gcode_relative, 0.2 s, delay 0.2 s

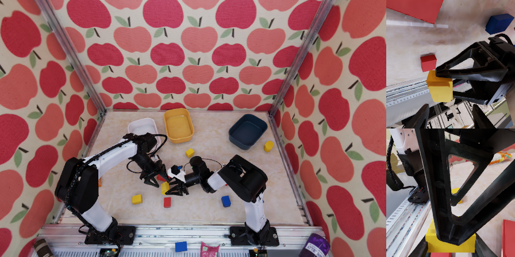R 181 74 80, -27 94 -22, 94 21 -27, 47. L 193 95 124, -39 -54 -75, 30 -84 45, 55. Camera -115 -41 894, 63 0 -78, 0 -100 1

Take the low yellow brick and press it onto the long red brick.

T1 G91 G1 X-0.1 Y0.2 Z-0.6 A0.0 B0.0 C0.0 S37.1
T2 G91 G1 X0.0 Y0.0 Z0.0 A0.0 B0.0 C0.0 S55.6
